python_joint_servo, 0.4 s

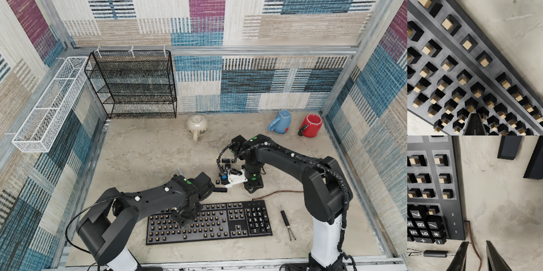R joints 32 113 86 -70 0 -58, 288 -122 62, -11 -6 -99, 99 1 -11, 22. L joints -45 94 54 -51 0 -93, 183 120 29, -2 2 -100, 74 -67 -3, 0. Camera -117 55 899, 63 0 -78, -2 -100 -2
right.servo_j([0.563, 1.973, 1.506, -1.220, 0.008, -1.020])
right.gripper.move(0.022)
left.servo_j([-0.793, 1.641, 0.942, -0.896, -0.008, -1.623])
left.gripper.move(0.000)

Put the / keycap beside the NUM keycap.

right.servo_j([0.623, 1.781, 1.250, -1.186, -0.080, -0.995])
left.servo_j([-0.795, 1.671, 0.908, -0.807, -0.008, -1.616])
